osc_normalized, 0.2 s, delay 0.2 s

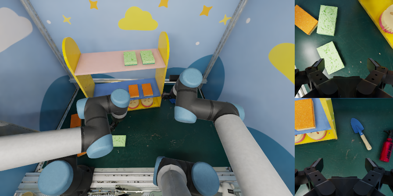R 387 -217 259, 39 1 -92, 2 -100 0, 85. L 275 110 167, 11 24 -96, 91 -40 0, 85. Camera -49 -58 800, 63 -1 -78, 0 -100 2

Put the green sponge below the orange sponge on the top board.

[-0.011, -0.066, 0.038, 0.001, 0.023, -0.006, -1.00, -0.085, -0.026, -0.184, 0.068, -0.003, 0.179, -1.00]
